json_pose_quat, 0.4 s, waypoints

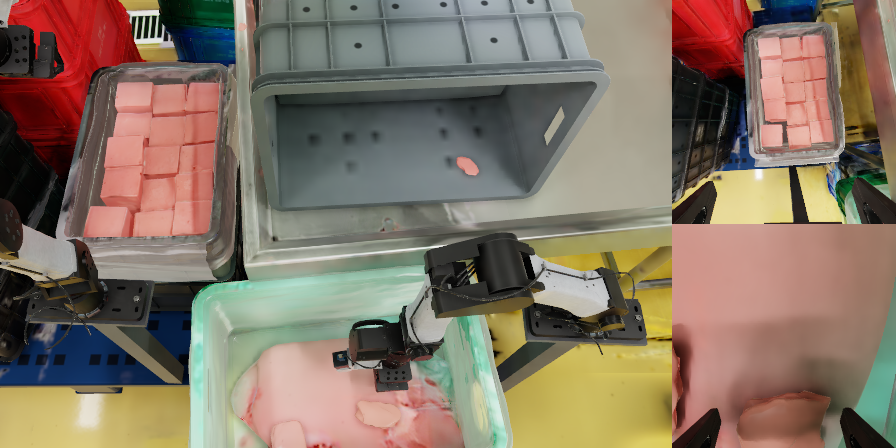R -50 -92 -230, -3 19 -98, 99 15 0, 81. L 270 486 277, 48 1 -88, 1 -100 -1, 95. Camera -317 7 938, 45 0 -89, 3 -100 2
{"right": {"position": [-0.050, -0.092, -0.230], "rotation": [0.076, -0.649, -0.754, -0.063], "gripper": 0.081}, "left": {"position": [0.270, 0.486, 0.277], "rotation": [0.005, -0.969, -0.003, -0.247], "gripper": 0.095}}

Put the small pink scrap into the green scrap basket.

{"right": {"position": [-0.036, -0.108, -0.160], "rotation": [0.060, -0.702, -0.704, -0.088], "gripper": 0.080}}
